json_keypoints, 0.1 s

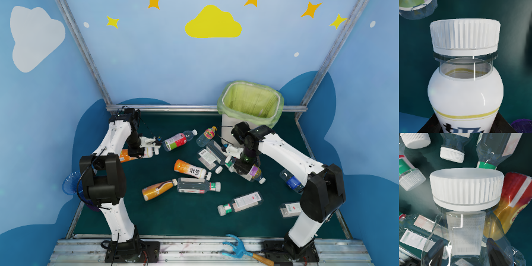R 297 -140 132, 5 2 -100, 82 -57 3, 49. L 383 326 119, 10 -2 -99, -98 -17 -10, 41. Camera -107 61 862, 64 -1 -77, -1 -100 1
{"right": {"points": [290.6, -142.7, 251.6, 268.7, -120.2, 130.7, 325.5, -159.6, 132.9]}, "left": {"points": [370.9, 328.4, 238.3, 353.5, 320.6, 116.0, 413.0, 330.9, 121.9]}}

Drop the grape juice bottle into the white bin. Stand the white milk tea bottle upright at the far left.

{"right": {"points": [288.3, -164.5, 304.1, 281.0, -133.8, 183.7, 332.0, -175.0, 188.1]}, "left": {"points": [374.4, 337.4, 258.9, 376.9, 325.6, 136.1, 429.5, 343.1, 148.7]}}
